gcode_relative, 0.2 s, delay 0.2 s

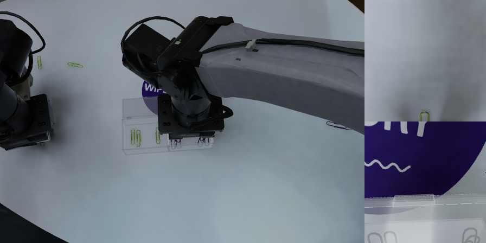R 249 -6 16, 0 -1 -100, 1 -100 1, 28. L 249 267 13, 1 1 -100, 23 -97 -1, 22. Camera 55 18 567, 36 -2 -93, -4 -100 0

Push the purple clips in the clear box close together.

T1 G91 G1 X0.2 Y-0.4 Z17.0 A0.1 B-0.1 C0.0 S21.6
T2 G91 G1 X0.4 Y-0.9 Z0.0 A-0.1 B-0.1 C-0.1 S2.9
